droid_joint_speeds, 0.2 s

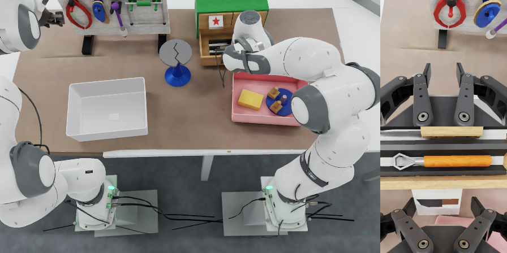R joints 13 9 6 -125 -6 140 22, 547 -216 45, 12 -1 -99, 3 -100 1, 88. L joints 3 -27 1 -128 -2 131 4, 527 482 343, 49 4 -87, 8 -100 0, 44. Camera -192 -12 1110, 38 1 -92, 0 -100 -1

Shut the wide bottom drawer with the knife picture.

[0.01, -0.01, -0.01, -0.02, 0.00, 0.01, 0.00, 0.00, 0.00, 0.00, 0.00, 0.00, 0.00, 0.00, 0.00, 0.50]
